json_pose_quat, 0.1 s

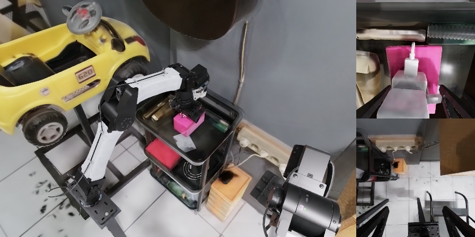R 278 -221 300, 47 -2 -88, -3 -100 1, 95. L 468 230 76, 16 0 -99, 1 -100 0, 86. Camera -34 -174 862, 46 42 -78, 67 -74 0
{"right": {"position": [0.278, -0.221, 0.300], "rotation": [0.006, 0.970, -0.013, 0.244], "gripper": 0.095}, "left": {"position": [0.468, 0.230, 0.076], "rotation": [0.001, -0.997, -0.004, -0.081], "gripper": 0.086}}

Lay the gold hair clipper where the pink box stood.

{"left": {"position": [0.462, 0.235, 0.136], "rotation": [0.000, -0.992, -0.004, -0.123]}}
